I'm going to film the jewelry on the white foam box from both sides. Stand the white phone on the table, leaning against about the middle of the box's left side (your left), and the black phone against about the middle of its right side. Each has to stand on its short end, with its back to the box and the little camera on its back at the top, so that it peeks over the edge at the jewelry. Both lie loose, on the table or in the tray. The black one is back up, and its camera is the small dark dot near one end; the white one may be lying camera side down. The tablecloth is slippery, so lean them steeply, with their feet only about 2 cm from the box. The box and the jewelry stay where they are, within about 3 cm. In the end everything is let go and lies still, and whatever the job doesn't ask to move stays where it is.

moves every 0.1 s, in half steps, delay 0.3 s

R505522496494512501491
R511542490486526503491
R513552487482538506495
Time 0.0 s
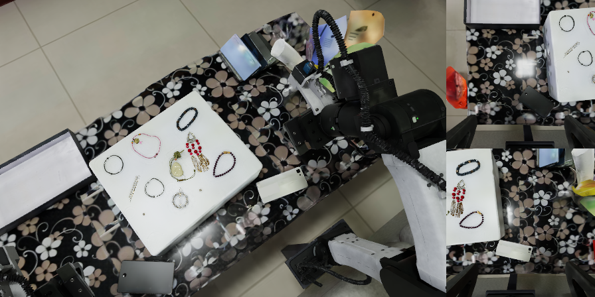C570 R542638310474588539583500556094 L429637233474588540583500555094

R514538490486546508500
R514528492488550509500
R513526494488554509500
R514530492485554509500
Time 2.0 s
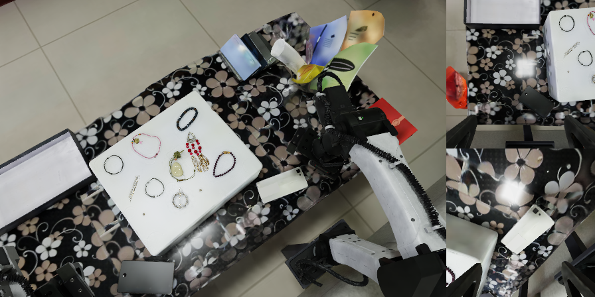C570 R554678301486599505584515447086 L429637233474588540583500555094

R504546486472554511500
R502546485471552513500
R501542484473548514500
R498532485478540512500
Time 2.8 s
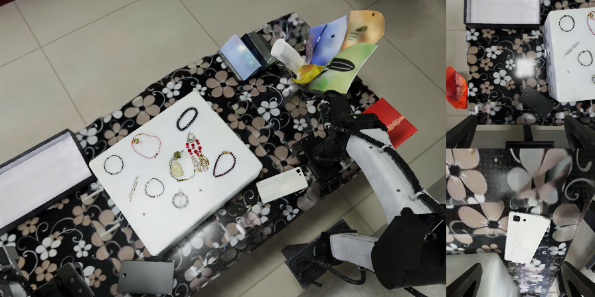C570 R557693300478597493550505414086 L429637233474588540583500555094

R496520483486516508500
R496520483486516508500
R496518483486514508500
R495510485489512507500
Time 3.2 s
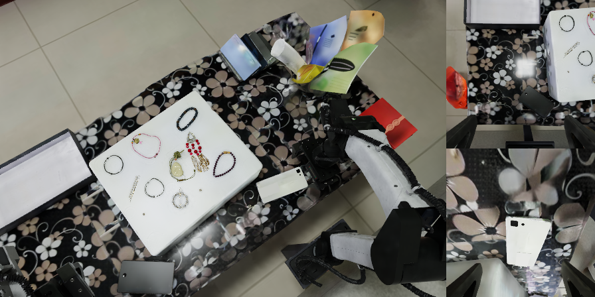C570 R557696299476597492543503410086 L429637233474588540583500555094

R495506485489510507500
R495502485490508505500
R494502482490506505500
R495502481490506505500
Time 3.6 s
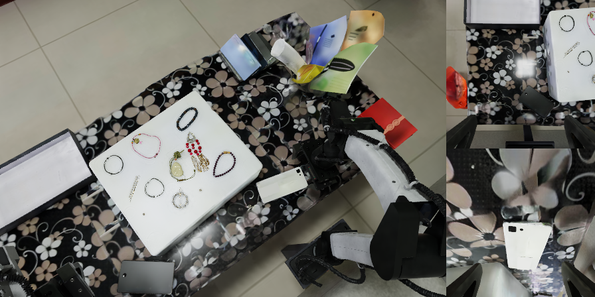C570 R557698299475596491540502408086 L429637233474588540583500555094

R495502481488506504500
R495502481488506504500
R495502481490506505500
R495502481490504505500
R495502481488504504500
R494500482490504505500
R494500482490504505500
R494500482490504505500
R496500483490504505500
R496500483490504505500
R497500482489504503500
R497500482489504503500
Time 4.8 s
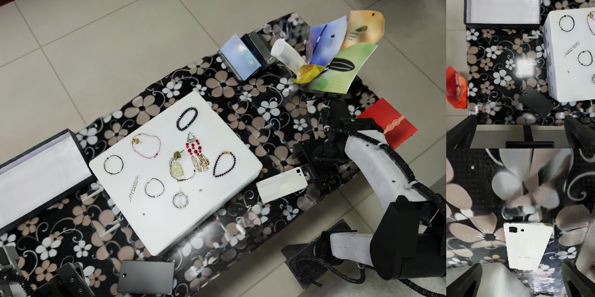C570 R557698299474596492539503408086 L429637233474588540583500555094

R497500482491504504500
R497500482491504504500
R497500482489504503500
R497500482489504503500
R497500482489504503500
R499500483491504504500
R499500483491504504500
R497500482491504504500
R497500482490502501500
R497500482490502501500
R500520486490504501500
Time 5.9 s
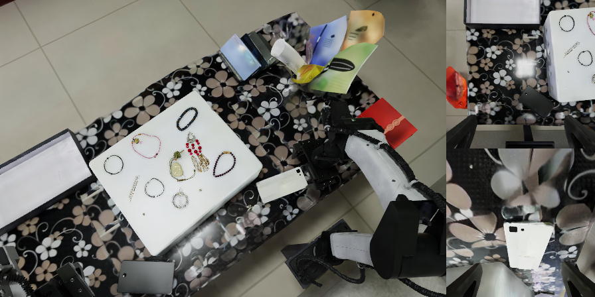C570 R557698300473596491538502407086 L429637233474588540583500555094

R501536487492504502500
R501536487492504502500
R501534491493504503500
R501528498496504502500
R499530497496504502500
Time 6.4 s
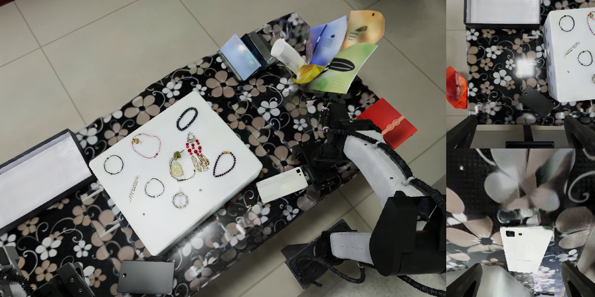C570 R557701298473596490538500407086 L429637233474588540583500555094

R499524494496504502500
R499520494
R499518494496504502500
R500520493494504501500
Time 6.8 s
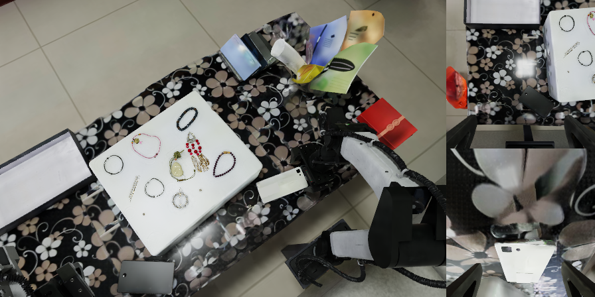C570 R557706299473596489537500407086 L429637233474588540583500555094

R501520491493504503500
R499518490494504501500
R499512490494504501500
R499506490494504501500
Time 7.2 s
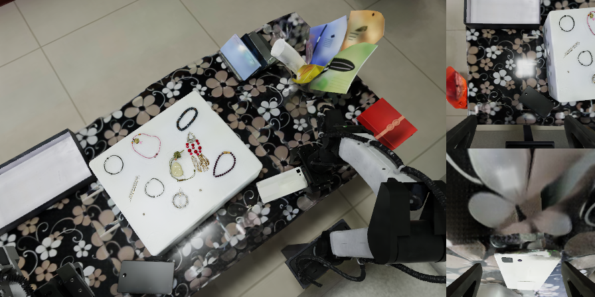C570 R557709299473596490537501407086 L429637233474588540583500555094

R499506490494504501500
R499506490494502501500
R499506490494502501500
R499506490494502501500
R499506490494502501500
R499506490494502501500
R499506490494502501500
R498506492494502501460
R498506492494502501460
R499506494496502502460
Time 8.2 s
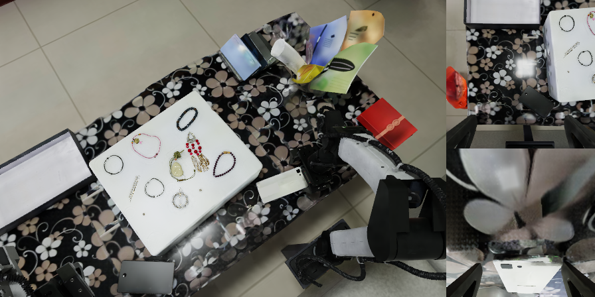C570 R558710299473596490536501407086 L429637233474588540583500555094

R499500494497502501460
R499500494497502501460
R499500494497502501460
R499480494500498500490 L503516499498496496500
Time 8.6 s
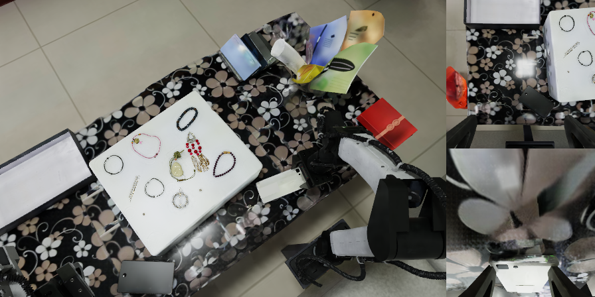C570 R557710299472595489536500407056 L429637233474588540583500555094

R499460494504494498490 L506532499495490492500
R492440490513482494490 L507544497493484489500
R490418486524472491490 L506540499495478490500
R486414482532462487490 L504532500495476490500
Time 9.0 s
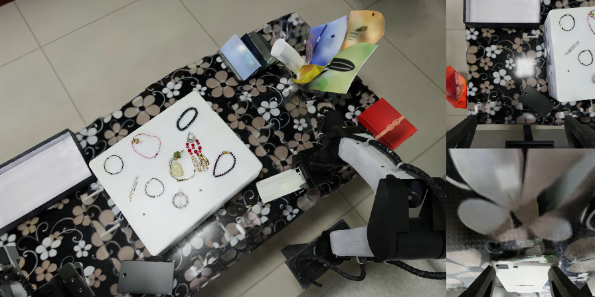C570 R557710299472595489536500407056 L429638233475589539583499555094

R485422479533458485490 L504530500495474490500
R486436477531458484490 L503530499494472487500
R489444477529458483490 L503538499492470486500
R486450477532458482490 L503542499491470485500
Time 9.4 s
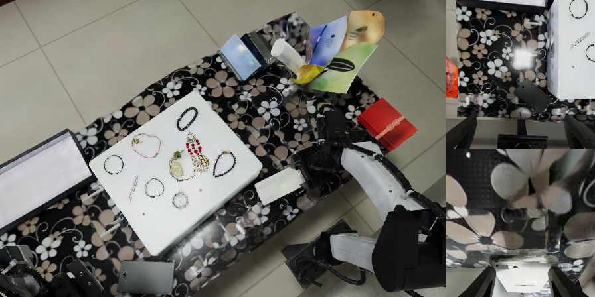C570 R555701298474597500545512412056 L430646232479592533579496562094

R484454476532458482490 L503546499490472482500
R480456478534460483490 L503546499492472483500
R480454483536460484490 L503546499492472483500
R477454488538460484490 L504548498490472482500
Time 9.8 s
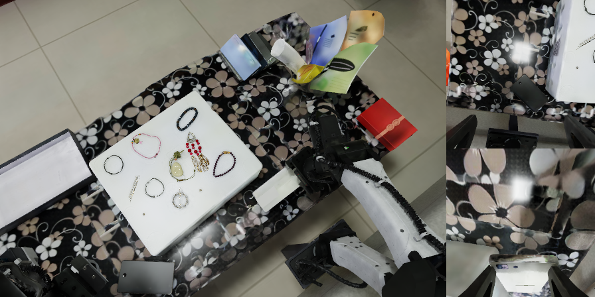C570 R550694296478597511563523426056 L432651232483595527570493571094

R475452491538462484490 L506548499490472482500
R471452494541462483490 L507552500490472482500
R472450497543464484490 L508554498490472482500
R469446500547466485490 L510554499491474480500
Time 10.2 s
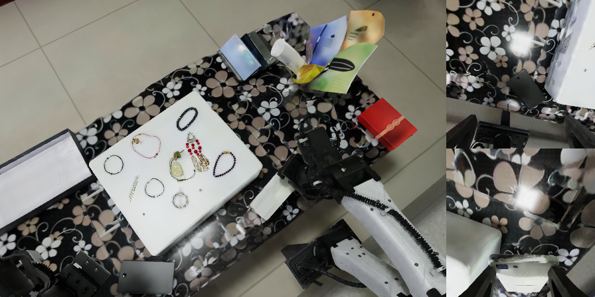C570 R544688293479595522578530445056 L432658231489597520560490579094

R471444505551468487490 L510556499491474480500
R470444510552470488490 L510556499491474480500
R470444514555472492490 L510554499491472480500
R471444517558472494490 L512552500491472480500
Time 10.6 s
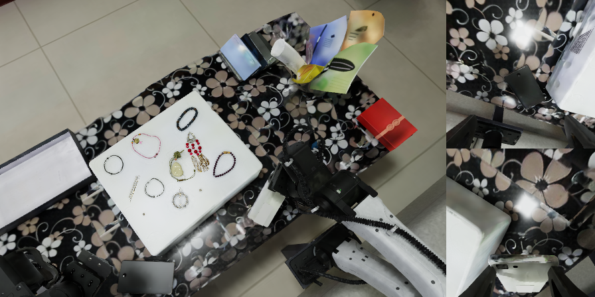C570 R538684288479593531590531468056 L433666230496599514550490586094

R470442519560470497490 L513552501492472479500
R468440520561470500490 L514550500492472479500
R466438524560470502490 L514548500492472479500
R465440523559470504490 L514546497490470478500
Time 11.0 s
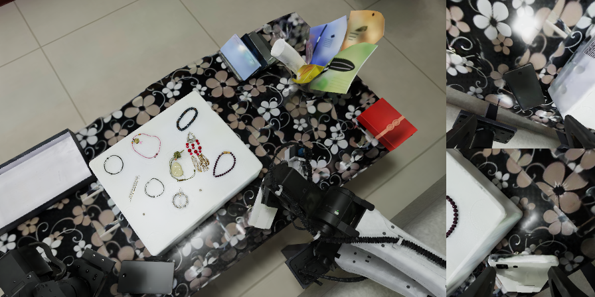C570 R533682285478588542596528492056 L434675230502600508539492591094

R465440523559468504490 L515546495490470478500
R464442520558468505490 L515546495489470477500
R462440519558466505490 L516544493489470477500
R460442520557466507490 L515544495489470477500
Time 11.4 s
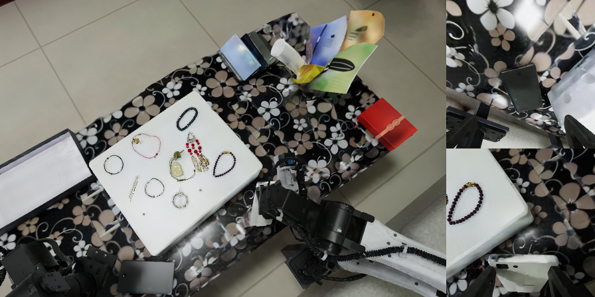C570 R529680284472580553596523516056 L435682230509599505529493595094

R458442519557464507490 L516544493490468475500
R459444521553468509490 L517542492490470475500
R460440520549472512490 L517536492490474478500
R461438521544476513490 L519530493491478480500
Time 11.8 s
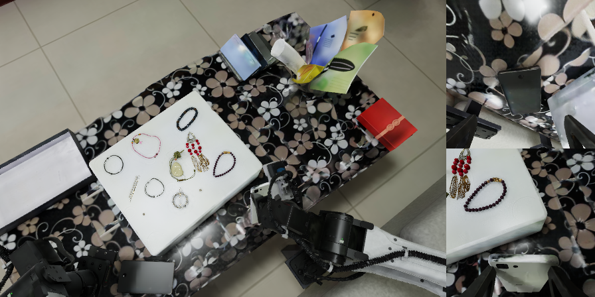C570 R526681282464572560591514539056 L436689230517599502517495598094

R465436518537482516490 L518522494493482484500
R467440519534486517490 L516520493495486485500
R468444520532488517490 L515520491495488485500
R467448522529488518490 L515522491495488485500
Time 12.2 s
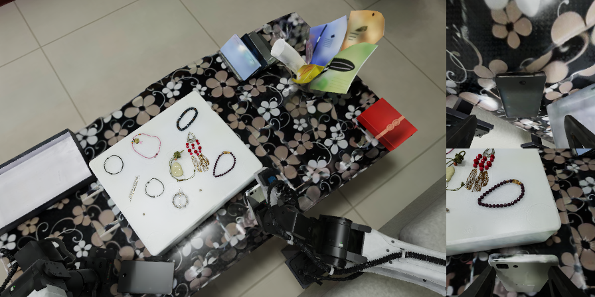C570 R523682283456565562584504555056 L437694230524597501507497600094

R468452520527488517490 L516524489492488486500
R470454519524490517490 L515520491494490487500
R476454516520492517490 L515514491494490487500
R481456512517496515490 L515508491495492490500
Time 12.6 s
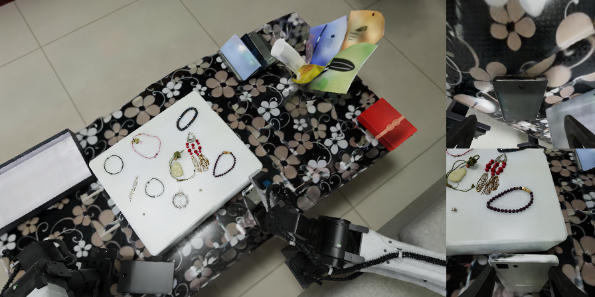C570 R520682284451560564579499561056 L437697230526597502504497600094

R485458509514498516490 L515504491495492490500
R485458509512498515490 L516504489493492489500
R488458509512500515490 L516504489493492489500
R488458509512500515490 L516504489495494490500
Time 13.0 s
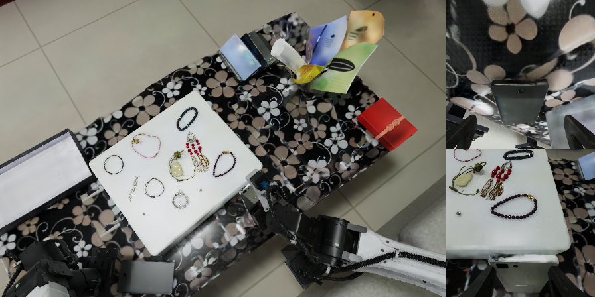C570 R519681284449557564577497564056 L437698231526597502503497600094

R488458509512500515490 L516504489495494490500
R488458509512500515490 L516504489495494490500
R488458509512500515490 L516502489493494489500
R488458509512500515490 L516502489493494489500
R488458509511500516490 L516502489493494489500
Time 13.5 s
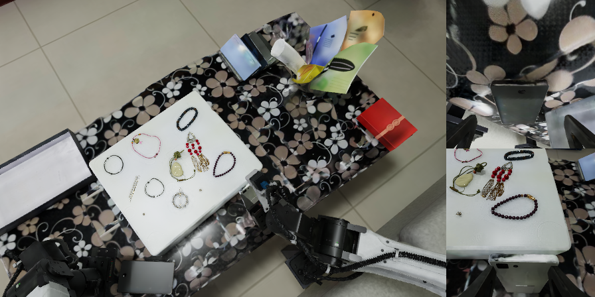C570 R519681284448557564577497564056 L437699231526597502502497600094

R489462510509502515490 L516502489493494489500
R492472509507502511490 L516502489493494489500
R494480506505502508490 L516500489495494490500
R496482507503502507490 L515498488496496491500
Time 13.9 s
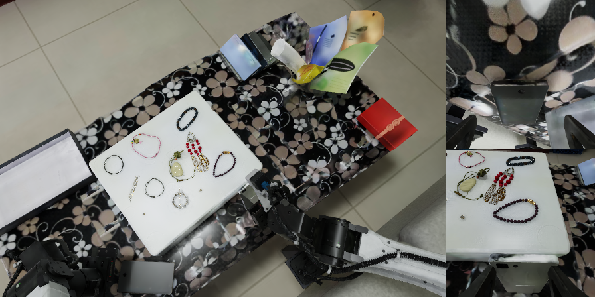C570 R518679285446554565576498565056 L437699231526597502502498600094

R497482505503502507490 L513496487495498492500
R497482505503502507490 L513496487495498492500
R497482505503502507490 L515498488495500492500
R497482505503502507490 L514498490495500492500
